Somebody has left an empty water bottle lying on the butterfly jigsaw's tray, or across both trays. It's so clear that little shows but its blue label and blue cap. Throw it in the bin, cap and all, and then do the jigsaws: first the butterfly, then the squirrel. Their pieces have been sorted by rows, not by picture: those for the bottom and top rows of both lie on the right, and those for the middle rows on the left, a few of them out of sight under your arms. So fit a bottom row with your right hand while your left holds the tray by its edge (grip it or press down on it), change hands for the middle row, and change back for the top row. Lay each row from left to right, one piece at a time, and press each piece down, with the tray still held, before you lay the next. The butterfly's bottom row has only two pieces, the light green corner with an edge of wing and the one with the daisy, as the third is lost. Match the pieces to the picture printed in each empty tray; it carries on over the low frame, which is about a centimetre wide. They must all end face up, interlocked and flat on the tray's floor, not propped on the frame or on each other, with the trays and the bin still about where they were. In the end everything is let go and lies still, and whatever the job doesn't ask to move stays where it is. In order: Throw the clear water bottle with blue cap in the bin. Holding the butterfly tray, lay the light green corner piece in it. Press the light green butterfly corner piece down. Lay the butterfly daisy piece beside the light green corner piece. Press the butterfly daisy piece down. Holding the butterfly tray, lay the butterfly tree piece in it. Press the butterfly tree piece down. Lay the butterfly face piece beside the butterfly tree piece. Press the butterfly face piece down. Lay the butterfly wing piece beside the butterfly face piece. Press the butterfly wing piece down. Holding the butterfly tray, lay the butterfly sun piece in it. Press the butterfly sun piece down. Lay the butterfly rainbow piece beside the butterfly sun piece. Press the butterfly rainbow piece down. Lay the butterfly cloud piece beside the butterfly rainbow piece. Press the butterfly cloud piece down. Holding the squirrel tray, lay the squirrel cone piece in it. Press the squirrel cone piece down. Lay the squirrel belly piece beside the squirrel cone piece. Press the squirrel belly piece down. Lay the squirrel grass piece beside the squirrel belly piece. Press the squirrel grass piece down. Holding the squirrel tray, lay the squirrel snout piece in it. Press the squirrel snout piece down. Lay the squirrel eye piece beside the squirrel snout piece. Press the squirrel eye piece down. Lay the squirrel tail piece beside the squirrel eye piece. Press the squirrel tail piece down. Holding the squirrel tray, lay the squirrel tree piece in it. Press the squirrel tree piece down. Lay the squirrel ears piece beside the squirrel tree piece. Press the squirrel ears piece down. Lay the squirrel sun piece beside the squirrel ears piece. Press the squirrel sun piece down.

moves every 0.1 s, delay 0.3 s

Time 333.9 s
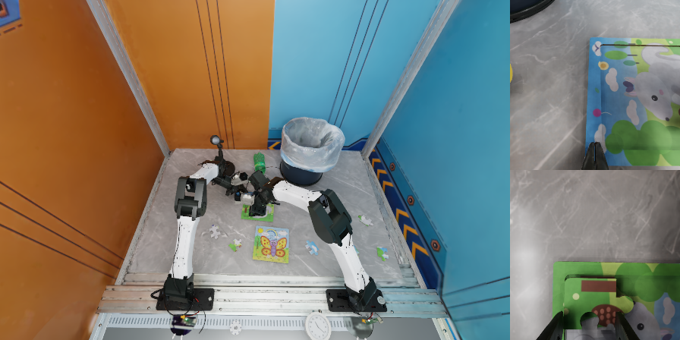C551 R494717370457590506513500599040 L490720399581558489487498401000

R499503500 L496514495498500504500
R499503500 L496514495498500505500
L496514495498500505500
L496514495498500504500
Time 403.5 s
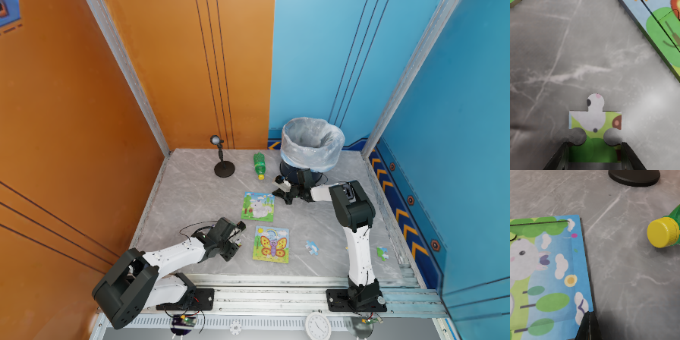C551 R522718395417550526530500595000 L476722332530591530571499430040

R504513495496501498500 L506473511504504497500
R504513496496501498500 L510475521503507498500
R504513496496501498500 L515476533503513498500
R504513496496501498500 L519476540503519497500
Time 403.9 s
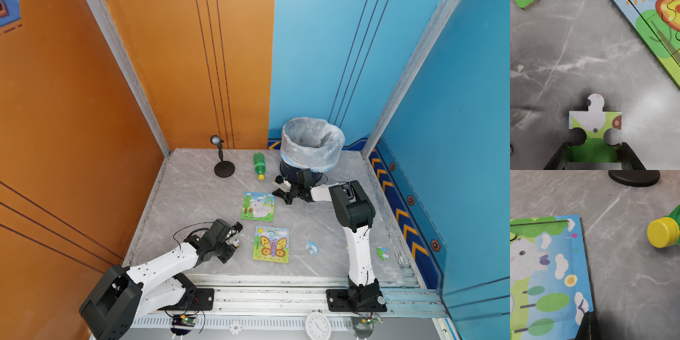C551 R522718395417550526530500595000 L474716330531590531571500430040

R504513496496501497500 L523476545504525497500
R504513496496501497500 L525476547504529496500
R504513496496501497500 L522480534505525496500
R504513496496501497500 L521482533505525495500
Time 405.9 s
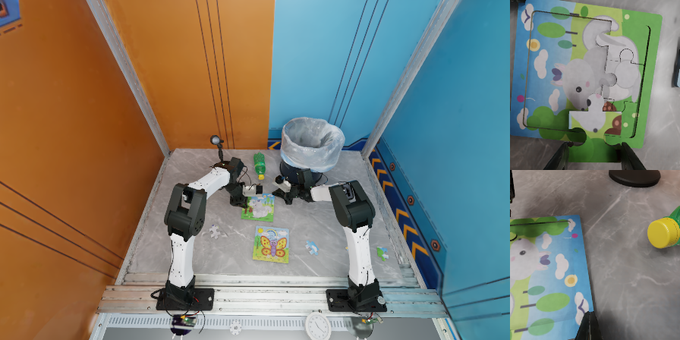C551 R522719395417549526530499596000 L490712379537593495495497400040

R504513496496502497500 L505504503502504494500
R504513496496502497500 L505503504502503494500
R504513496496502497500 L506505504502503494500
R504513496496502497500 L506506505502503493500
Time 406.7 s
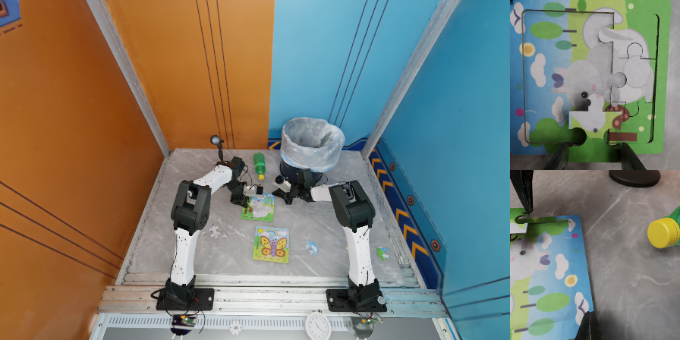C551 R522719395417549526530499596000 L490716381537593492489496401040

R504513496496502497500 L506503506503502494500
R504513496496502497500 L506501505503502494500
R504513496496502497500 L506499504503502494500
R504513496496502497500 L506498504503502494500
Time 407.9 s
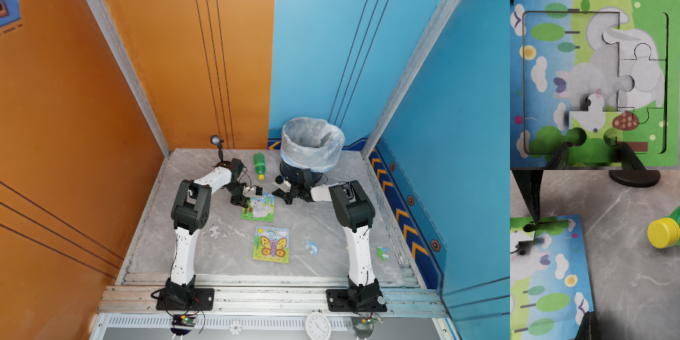C551 R522719395417549526530499596000 L491718382541591493487498401040

R504513496496502497500
R504513496496502497500 L499501500
R504513496496502497500 L498502501
R504513496496502497500 L498503501
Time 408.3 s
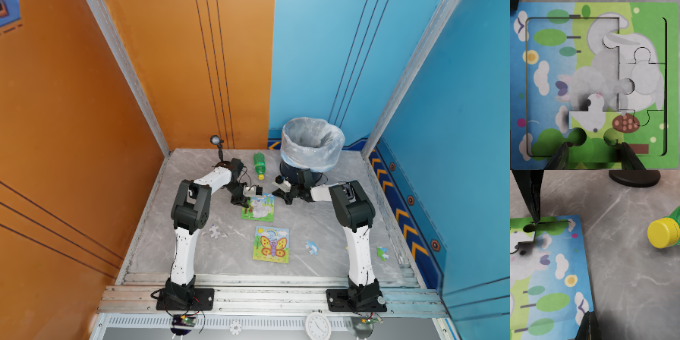C551 R522719395417549526530499596000 L492718382542590493487499401040

R504513496496502497500 L499504501
R504513496496502497500 L500503500
R504513496496502497500 L500502500
R504513496496502497500 L500502500
R504513496496502497500 L500503500
R504513496496502497500 L500503499
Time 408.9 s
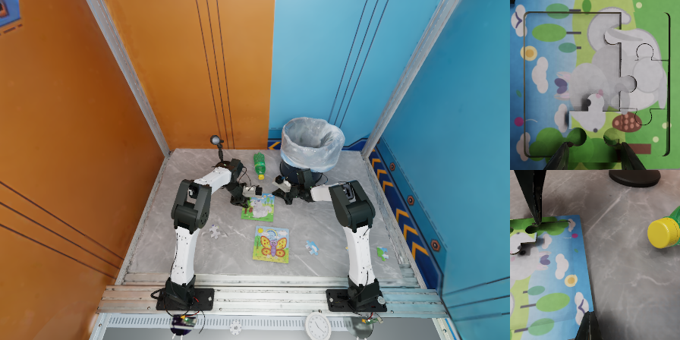C551 R522719395417549526530499596000 L491719383542590493487498401040

R504513496496502497500 L500503499
R504513496496502497500 L500503499
R504513496496502497500 L500503498
R504513496496502497500 L500503498
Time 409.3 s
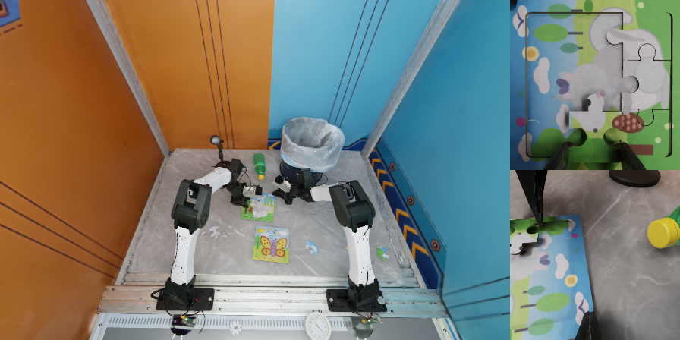C551 R522719395417549526530499596000 L491719383542590493487499401040

R504513496496502497500 L500502498
R504513496496502497500
R504513496496502497500
R504513496496502497500
R504513496496502497500
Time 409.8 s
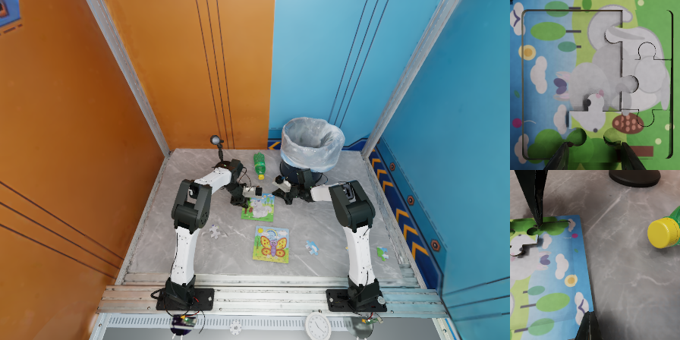C551 R522719395417549526530499596000 L491720382542590493487498401040

R504513496496502497500
R504513496496502497500
R504513496496502497500
R504513496496502497500
R504513496496502497500
R504513496496502497500 L499499501500499500514
R504513496496502497500 L499499500500499500507
R504513496496502497500
R504513496496502497500
R504513496496502497500 L500498501
R504513496496502497500 L500498501
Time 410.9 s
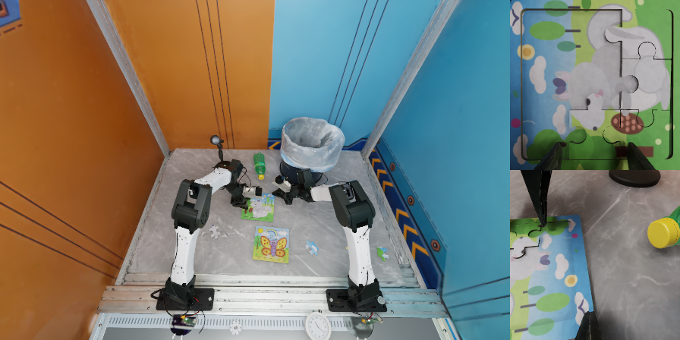C551 R522719395417549526530499596000 L491720382542590493487498401048

R504513496496502497500 L500498501
R504513496496502497500 L500491501501500503500
R504513496496502497500 L501483501501500505500
R504513496496502497500 L506480501502499510500
R504513496496502497500 L512477501503499515500
R504513496496502497500 L517483499503499518500
R504513496496502497500 L517489497503499520500
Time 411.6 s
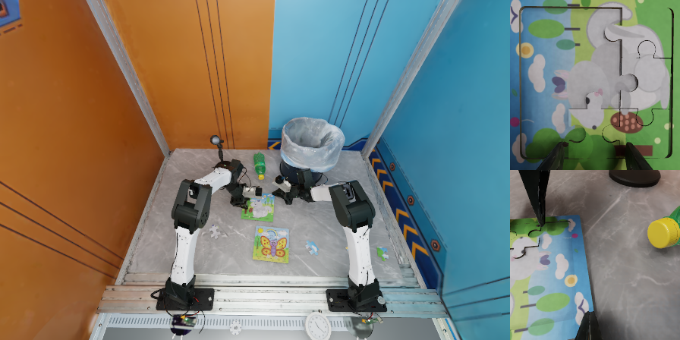C551 R522719395417549526530499596000 L491719382540592493487497401048

R504513496496502497500 L505502498501498516495
R504513496496502497500 L494513499499497512495
R504513496496502497500 L489516500498496508494
R504513496496502497500 L488515503499496506494
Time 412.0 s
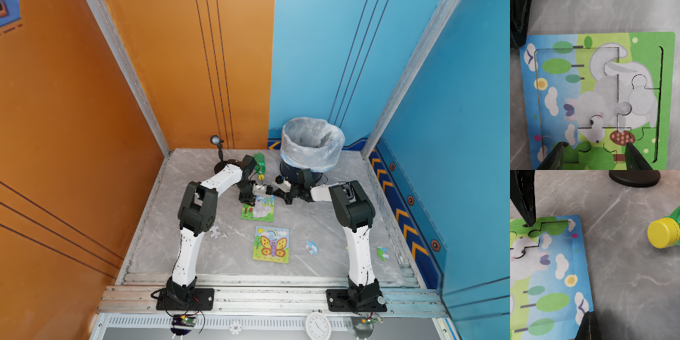C551 R522719395417549526530499596000 L501713381527596497484501401046

R504513496496502497500 L490513503500497505494
R504513496496502497500 L492514502500498504494
R504513496496502497500 L493513502500499504494
R504513496496502497500 L494513503500499503494
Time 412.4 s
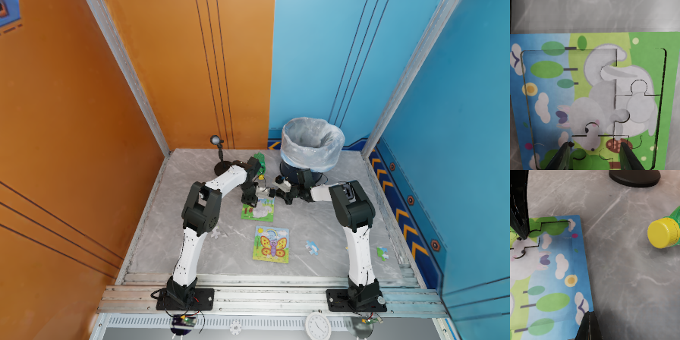C551 R522719395417549526530499596000 L500716381523597496486499401037

R504513496496502497500 L494512503500499503494
R504513496496502497500 L494511503500499503494
R504513496496502497500 L494510503500499503494
R504513496496502497500 L494510503500499503494
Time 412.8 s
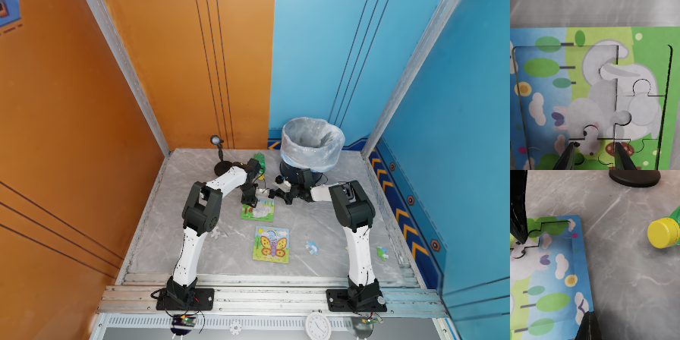C551 R522719395417549526530499596000 L499718380523597496486499401028

R504513496496502497500 L494510502500499503494
R504513496496502497500 L494510502500499503494
R504513496496502497500 L493510501500499503494
R504513496496502497500 L493511501499499504494
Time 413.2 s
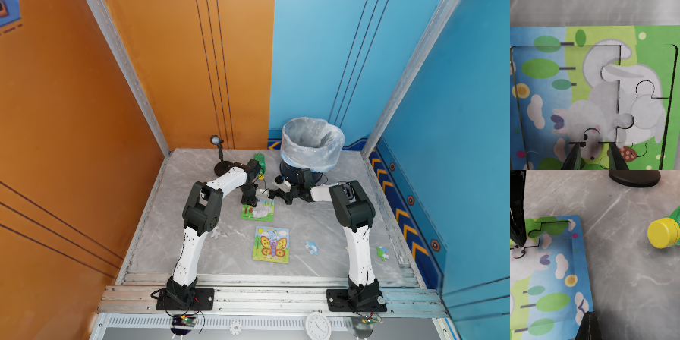C551 R522719395417549526530499596000 L500719381523597496486499401020

R504513496496502497500 L494512501498499504494
R504513496496502497500 L495514501498499504495
R504513496496502497500 L496512502499499504495
R504513496496502497500 L495513500498499504495
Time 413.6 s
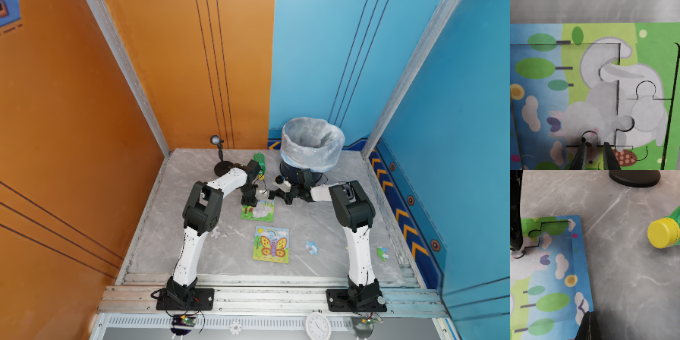C551 R522719395417549526530499596000 L499720380522597495486498401011

R504513496496502497500 L494516499497499505495
R504513496496502497500 L494515498497499505500
R504513496496502497500 L494515498497499505500
R504513496496502497500 L494515498497499505500
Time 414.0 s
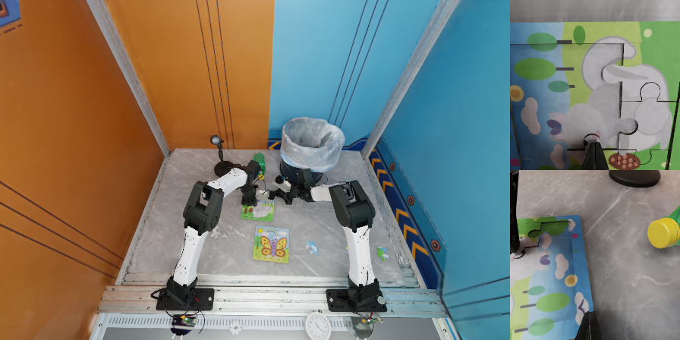C551 R522719395417549526530499596000 L500721381523597496486499401000

R504513496496502497500 L494515498497499505507
R504513496496502497500 L494515498497499505500
R504513496496502497500 L494515498497499505500
R504513496496502497500 L494514498497499504500
R504513496496502497500 L494514498498499504500
R504513496496502497500 L494514498498499504500
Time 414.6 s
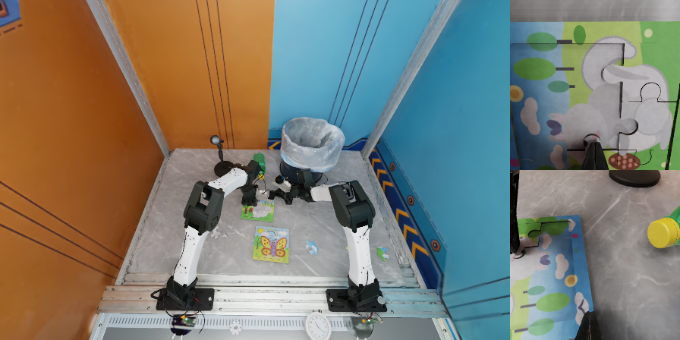C551 R522719395417549526530499596000 L500721381522597495487498401000

R504513496496502497500 L494514498498500504500
R504513496496502497500 L494514498498500504500
R504513496496502497500 L494514498498500504500
R504513496496502497500 L494514498498500504500
R504513496496502497500 L494514498498500504500
R504513496496502497500 L494514498498500504500
R504513496496502497500 L497501501501500502500
R504513496496502497500 L500487505504500500500
R504513496496502497500 L503474508507500497500
R504513496496502497500 L505462512509500495500
R504513496496502497500 L506457513510500495500
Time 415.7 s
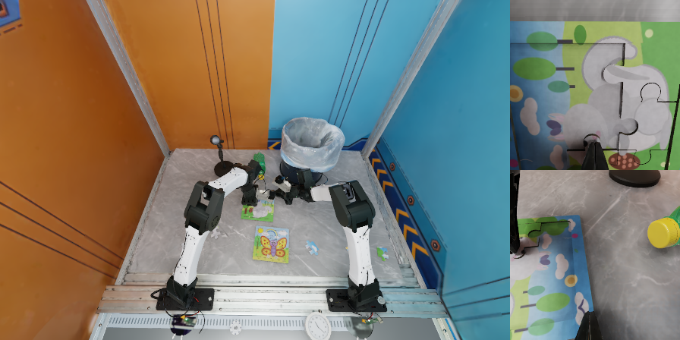C551 R522719395417549526530499596000 L500721381522597494487497401000

R504513496496502497500 L506453514512500494500
R504513496496502497500 L499449507511498494500
R504513496496502497500 L492447500509496493500
R504513496496502497500 L481450491506493492500
R504513496496502497500 L473455485504491491500
R504513496496502497500 L475461485504491491500
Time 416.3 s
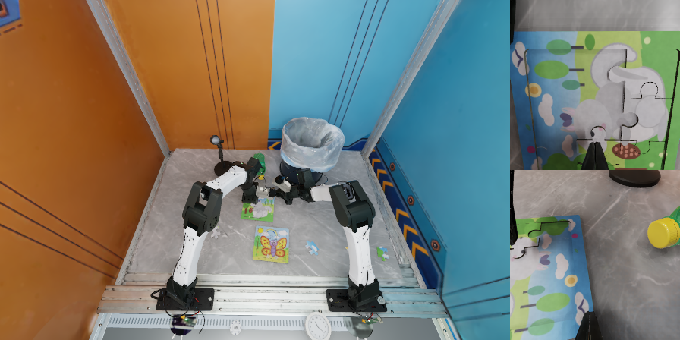C551 R522719395417549526530499596000 L500716382524597498487501401000

R504513496496502497500 L477468484504491489540
R504513496496502497500 L478473482505491488540
R504513496496502497500 L475478479504490487537
R504513496496502497500 L474480481505490487516
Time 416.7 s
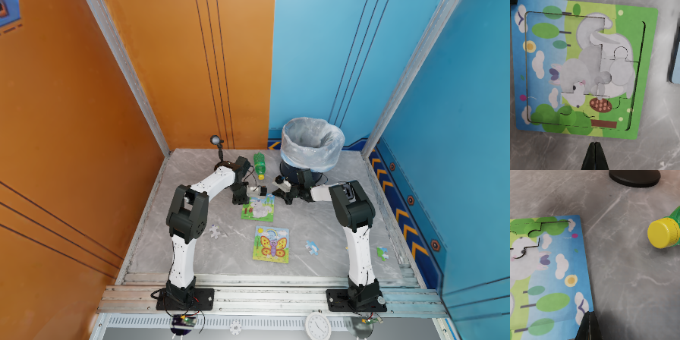C551 R522719395417549526530499596000 L489708375527596500498501400018

R504513496496502497500 L475481483506490487508
R504513496496502497500 L476483483507491487500
R504513496496502497500 L476486483507491487500
R504513496496502497500 L475488483507491487500
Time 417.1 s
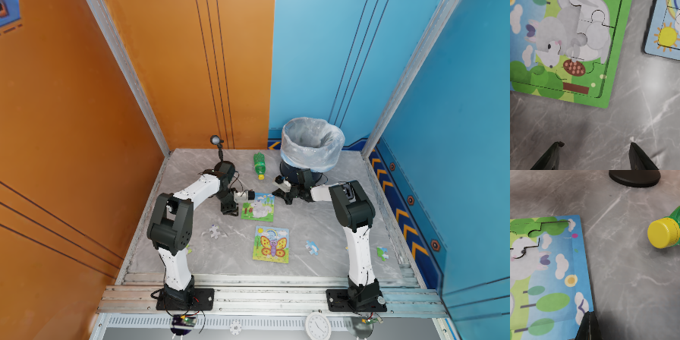C551 R522719395417549526530499596000 L478708367532595501509498400054

R504513496496502497500 L476490483508491487500
R504513496496502497500 L476494483508492487500
R504513496496502497500 L478498484509494488500
R504513496496502497500 L480499487509496489500
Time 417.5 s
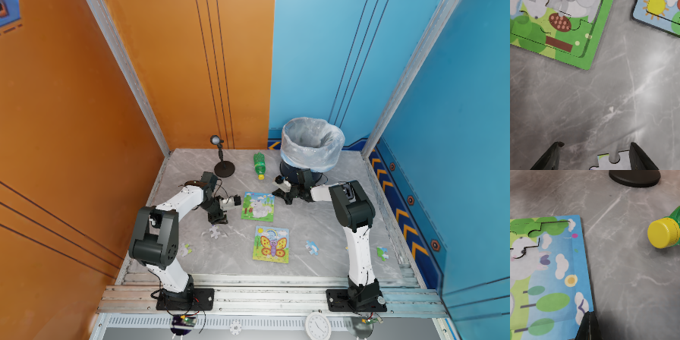C551 R522719395417549526530499596000 L465710357539592505524495403054

R504513496496502497500 L489495494510499491500
R504513496496502497500 L493495497510500492500
R504513496496502497500 L495495499511501493500
R504513496496502497500 L493497497510500493500
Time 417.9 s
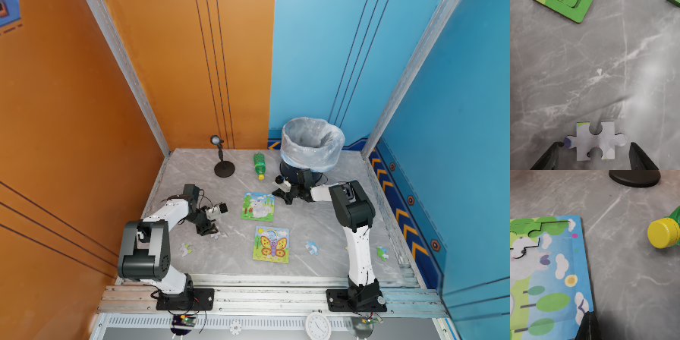C551 R522719395417549526530499596000 L455714350545589509535492406054

R504513496496502497500 L494496499509501494500
R504513496496502497500 L499496503509502495500
R504513496496502497500 L503496506509503496500
R504513496496502497500 L505498506509503496500
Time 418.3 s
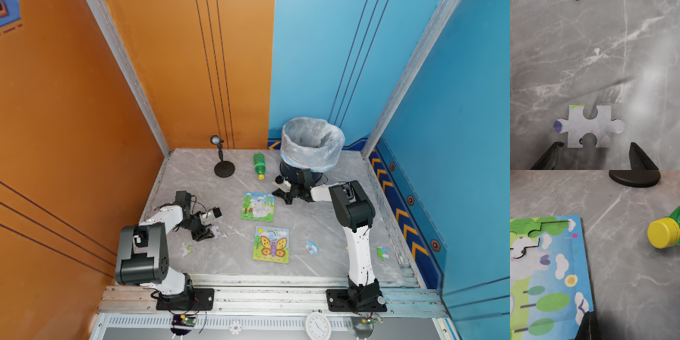C551 R522719395417549526530499596000 L451717347548587512538492408054

R504513496496502497500 L505498506508503497500
R504513496496502497500 L505499506507503497500
R504513496496502497500 L504500506506502497500
R504513496496502497500 L504499505506502497500
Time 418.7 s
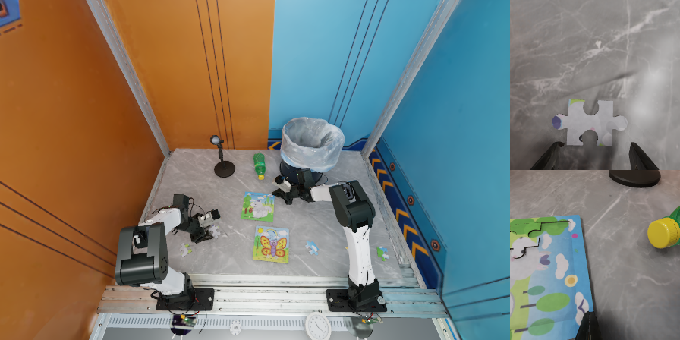C551 R522719395417549526530499596000 L451719347548586514537495407054

R504513496496502497500 L505497504505502497500
R504513496496502497500 L504494505506502497500
R504513496496502497500 L504493504505502497500
R504513496496502497500 L505493504505502497500
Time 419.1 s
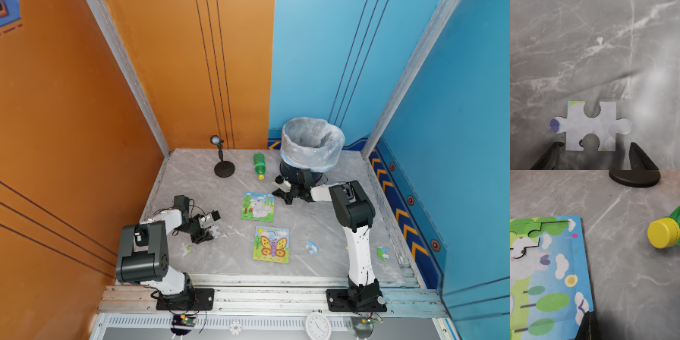C551 R522719395417549526530499596000 L451721347548586515537495407055

R504513496496502497500 L505493503505502497500
R504513496496502497500 L504493503504502497500
R504513496496502497500 L503494503504502498500
R504513496496502497500 L502494503503502499500
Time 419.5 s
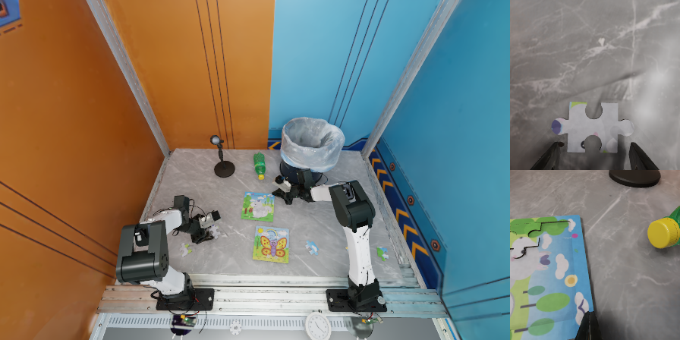C551 R522719395417549526530499596000 L452721348549586516537496407055

R504513496496502497500 L500496503
R504513496496502497500 L500497501
R504513496496502497500 L499499501
R504513496496502497500
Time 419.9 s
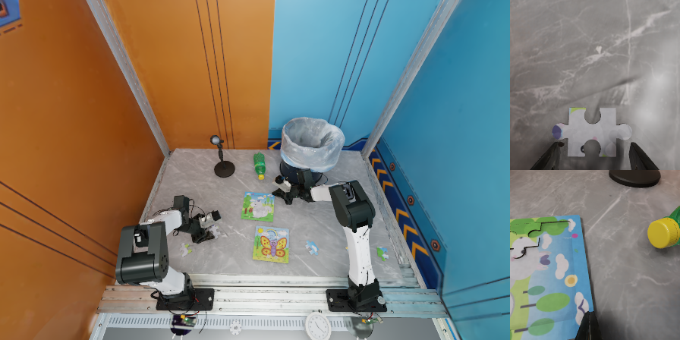C551 R522719395417549526530499596000 L453719348551584517535498406055

R504513496496502497500
R504513496496502497500
R504513496496502497500 L499501501
R504513496496502497500 L498503502
R504513496496502497500 L498505502
R504513496496502497500 L499507502
R504513496496502497500 L500508501
R504513496496502497500 L500508501
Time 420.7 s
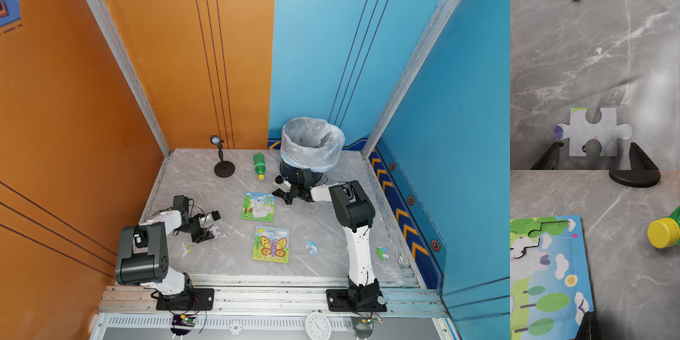C551 R522719395417549526530499596000 L452719348551584518535499406055

R504513496496502497500 L500508500
R504513496496502497500 L500508499
R504513496496502497500 L500507498
R504513496496502497500 L500507497
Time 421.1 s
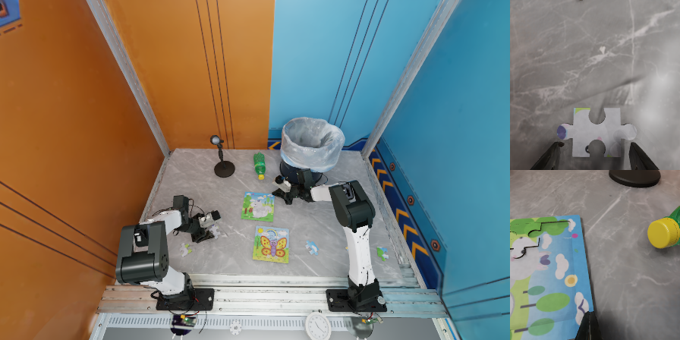C551 R522719395417549526530499596000 L452720349551584518535499406055

R504513496496502497500 L500507497
R504513496496502497500 L500507497
R504513496496502497500 L500506497
R504513496496502497500 L500504497
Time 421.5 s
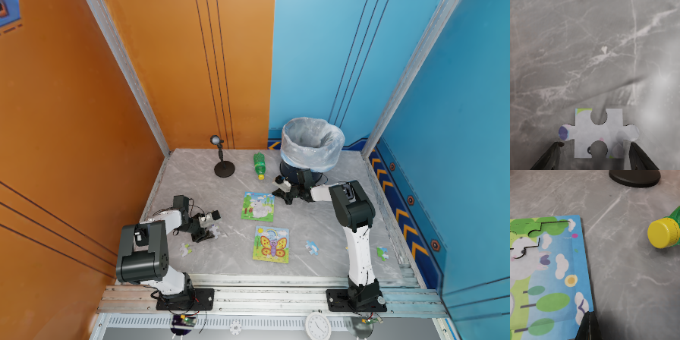C551 R522719395417549526530499596000 L452720349551584519535500406055

R504513496496502497500 L500502498
R504513496496502497500
R504513496496502497500
R504513496496502497500
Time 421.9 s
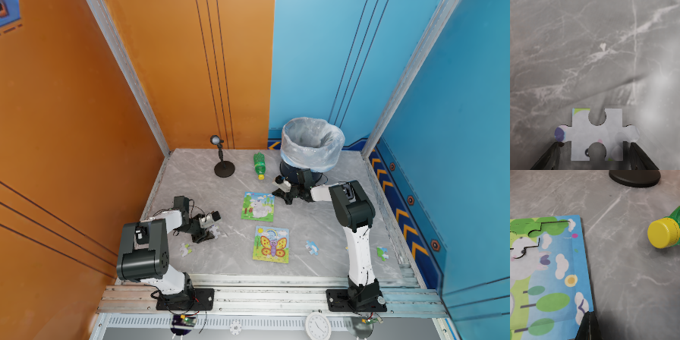C551 R522719395417549526530499596000 L452721349551584518535499406055

R504513496496502497500
R504513496496502497500
R504513496496502497500
R504513496496502497500 L500501499500500500495
R504513496496502497500 L500501499500500500495
R504513496496502497500 L500500500500500500494
R504513496496502497500 L500500499500500500494
R504513496496502497500 L500500499500500500494
R504513496496502497500 L500500499500499500494
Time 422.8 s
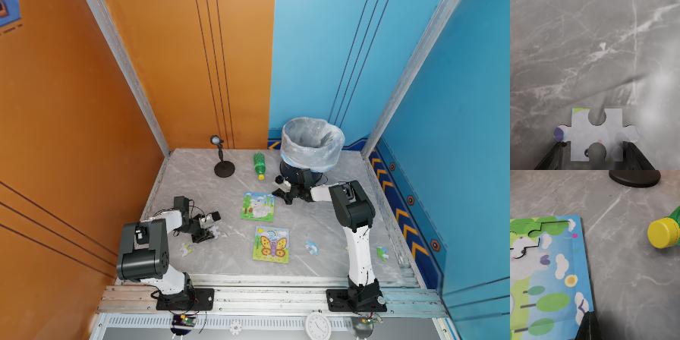C551 R522719395417549526530499596000 L452722349551584518535499406049

R504513496496502497500 L500500499500500500494
R504513496496502497500 L501500498499500500495
R504513496496502497500 L501500498
R504513496496502497500 L500500498
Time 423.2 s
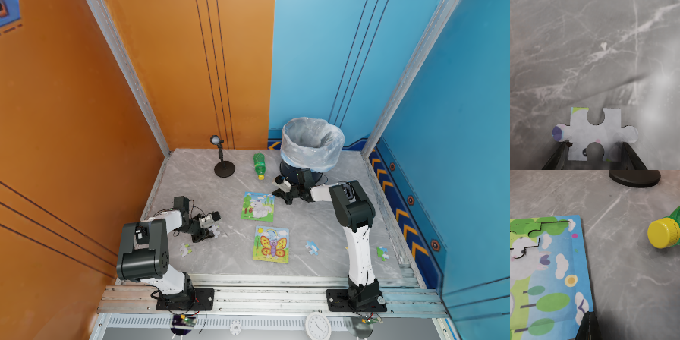C551 R522719395417549526530499596000 L452722349551584519535500406041

R504513496496502497500
R504513496496502497500 L501491498504500500507
R504513496496502497500 L500482499508500501500
R504513496496502497500 L500473500508500501500
R504513496496502497500 L499468505507500501500
R504513496496502497500 L506474511503502500500
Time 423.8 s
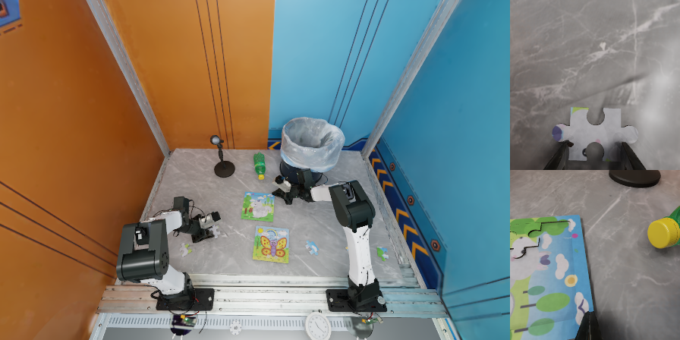C551 R522719395417549526530499596000 L452721347551584519535500406040

R504513496496502497500 L513477517502504500500
R504513496496502497500 L523479526502507500500
R504513496496502497500 L530482530501508500500
R504513496496502497500 L525487527500506500500
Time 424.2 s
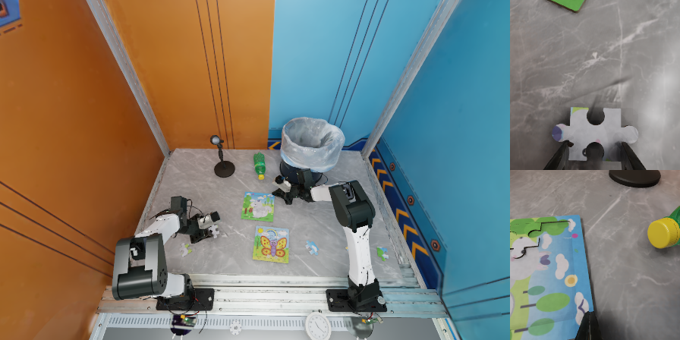C551 R522719395417549526530499596000 L453713348551583522533504406040

R504513496496502497500 L525488528500505500500
R504513496496502497500 L527488530500506501500
R504513496496502497500 L529488532501506501500
R504513496496502497500 L532489533501507501500
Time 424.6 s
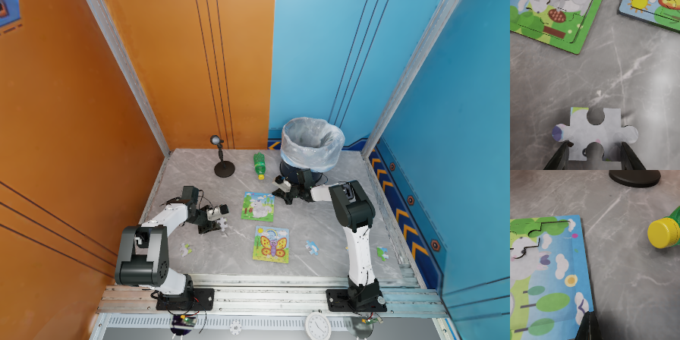C551 R522719395417549526530499596000 L463710354554583515522503403040

R504513496496502497500 L532491532501507501500
R504513496496502497500 L530493532501507501500
R504513496496502497500 L531494532501507501500
R504513496496502497500 L532495532501508501500
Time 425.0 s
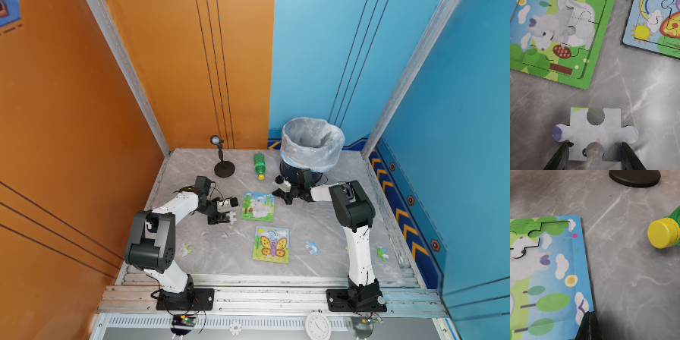C551 R522719395417549526530499596000 L474708362555583508512501401040

R504513496496502497500 L532496530501508501500
R504513496496502497500 L533498530500509501500
R504513496496502497500 L534499529500510501500
R504513496496502497500 L533500528501510501500
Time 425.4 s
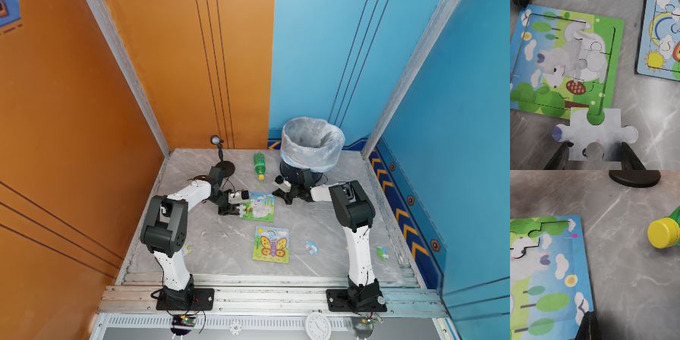C551 R522719395417549526530499596000 L484708370556583501503500400040

R504513496496502497500 L531502524501509501500
R504513496496502497500 L526503519501508501500
R504513496496502497500 L520502516501507501500
R504513496496502497500 L512507510501505500500
